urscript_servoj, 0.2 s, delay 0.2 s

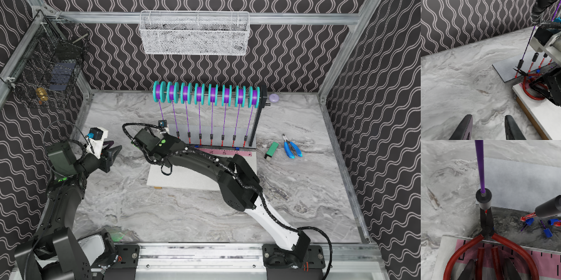R joints 60 141 126 -51 30 47, 369 135 84, 61 4 -79, 7 -100 0, 27. L joints 21 62 30 0 47 24, 322 298 182, 81 -45 -37, -49 -87 0, 32. Camera -138 -21 921, 55 -1 -83, 0 -100 1
servoj([1.0424, 2.4556, 2.2068, -0.8896, 0.5310, 0.8251]) # right
rq_move(179) # right
servoj([0.3608, 1.0739, 0.5318, -0.0029, 0.8236, 0.4207]) # left
rq_move(164) # left

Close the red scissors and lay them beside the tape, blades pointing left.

servoj([1.0719, 2.4262, 2.1535, -0.8990, 0.5351, 0.8691]) # right
rq_move(115) # right
rq_move(166) # left
